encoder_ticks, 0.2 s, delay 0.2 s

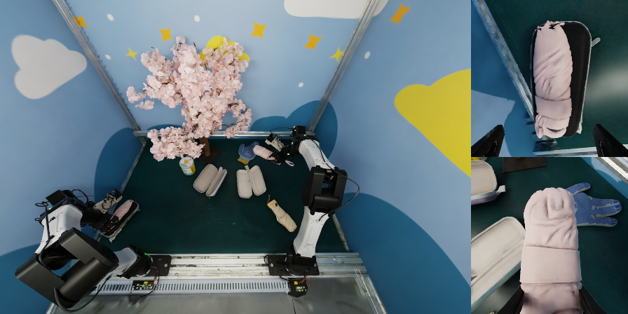R joints -3 118 102 -53 -36 -54, 478 -262 155, 34 55 -76, 82 -58 -5, 45. L joints 53 72 47 -47 6 79, 172 498 100, 27 16 -95, -41 -87 -26, 89. Camera -52 -54 803, 63 -2 -78, -1 -100 2
2019,3394,3206,1444,1638,1431,45,2652,2869,2584,1513,2118,2948,89

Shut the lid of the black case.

2068,3162,2971,1617,1766,1710,40,2653,2850,2577,1534,2127,2954,91
